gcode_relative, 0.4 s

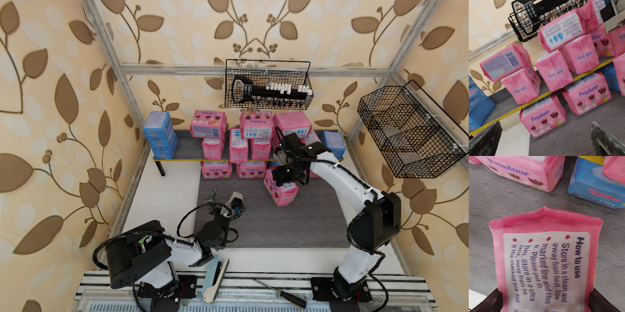R 352 -119 166, 23 17 -96, 36 -93 -8, 66. L 273 100 201, 99 -15 9, -9 -88 -47, 92. Camera -123 69 882, 64 1 -77, 1 -100 0

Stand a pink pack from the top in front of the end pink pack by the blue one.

T1 G91 G1 X4.9 Y-45.1 Z-0.8 A-1.4 B-0.5 C14.5 S26.3
T2 G91 G1 X36.4 Y39.9 Z23.3 A12.3 B-3.3 C-2.2 S92.8
